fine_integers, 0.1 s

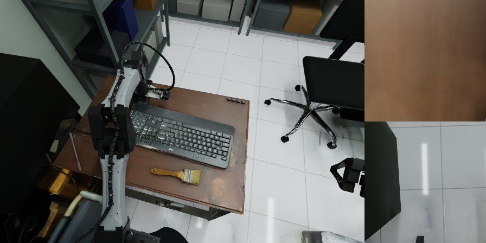R 279 -276 302, 47 -1 -88, -1 -100 0, 93. L 537 349 21, 22 1 -98, -97 -7 -22, 0. Camera 88 64 705, 48 13 -87, 26 -97 0
27851,-27616,30153,30439,-181,7581,9320,53660,34942,2062,-21779,20229,-2278,0

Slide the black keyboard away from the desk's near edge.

27850,-27615,30155,30439,-181,7582,9320,53031,34576,746,-21994,20579,-2039,0
